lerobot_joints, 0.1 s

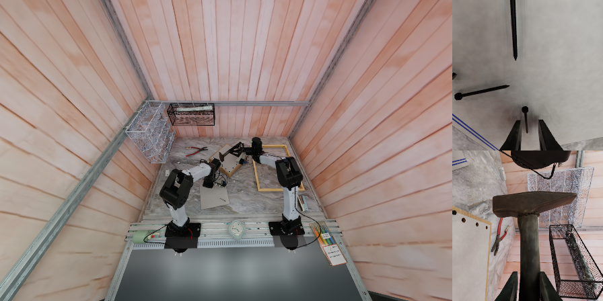R joints 18 124 82 28 -66 -98, 454 11 176, 8 99 -10, 10 9 99, 21. L joints -29 103 64 -52 -5 72, 271 170 20, 2 9 -100, -98 20 0, 17. Camera -114 66 878, 63 -2 -77, -2 -100 1
{"right_j1.pos": 18.2, "right_j2.pos": 124.3, "right_j3.pos": 82.3, "right_j4.pos": 27.9, "right_j5.pos": -65.8, "right_j6.pos": -98.1, "right_grip.pos": 23, "left_j1.pos": -28.8, "left_j2.pos": 103.1, "left_j3.pos": 63.5, "left_j4.pos": -51.5, "left_j5.pos": -5.2, "left_j6.pos": 72.0, "left_grip.pos": 19}

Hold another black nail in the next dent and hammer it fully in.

{"right_j1.pos": 18.1, "right_j2.pos": 123.8, "right_j3.pos": 82.6, "right_j4.pos": 26.7, "right_j5.pos": -64.8, "right_j6.pos": -97.9, "right_grip.pos": 0, "left_j1.pos": -28.4, "left_j2.pos": 104.6, "left_j3.pos": 63.5, "left_j4.pos": -50.4, "left_j5.pos": -5.2, "left_j6.pos": 72.1, "left_grip.pos": 20}
